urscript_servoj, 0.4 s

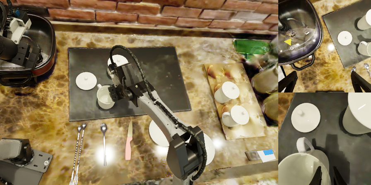R joints 45 120 97 -38 -6 2, 356 67 95, 27 41 -87, 71 -69 -10, 22. L joints 13 78 98 -83 7 11, 280 356 303, 46 -2 -89, 1 -100 3, 93. Camera 1 14 862, 45 -7 -89, 25 -95 20
servoj([0.7796, 2.0958, 1.6933, -0.6613, -0.0962, 0.0327]) # right
rq_move(196) # right
servoj([0.2294, 1.3599, 1.7113, -1.4553, 0.1218, 0.1856]) # left
rq_move(0) # left

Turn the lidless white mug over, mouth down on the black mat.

servoj([0.7771, 2.0963, 1.7066, -0.6775, -0.1037, 0.0299]) # right
rq_move(255) # right
